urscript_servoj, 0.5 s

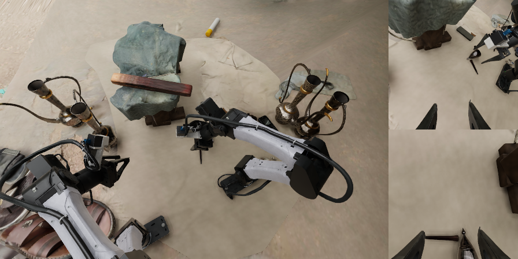R joints 17 59 40 -42 -21 -45, 214 -99 118, 31 47 -82, 91 -40 12, 63. L joints 19 63 61 -78 55 55, 212 157 245, 36 -74 -57, -74 -60 31, 36. Camera -78 51 823, 42 -23 -88, -48 -88 0
servoj([0.3025, 1.0364, 0.6894, -0.7389, -0.3594, -0.7862]) # right
rq_move(81) # right
servoj([0.3251, 1.0970, 1.0717, -1.3695, 0.9539, 0.9628]) # left
rq_move(155) # left

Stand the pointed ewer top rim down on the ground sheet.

servoj([0.5109, 1.4184, 0.9894, -1.1306, 0.2643, -0.7506]) # right
servoj([0.3251, 1.0958, 1.0717, -1.3694, 0.9539, 0.9628]) # left
rq_move(156) # left
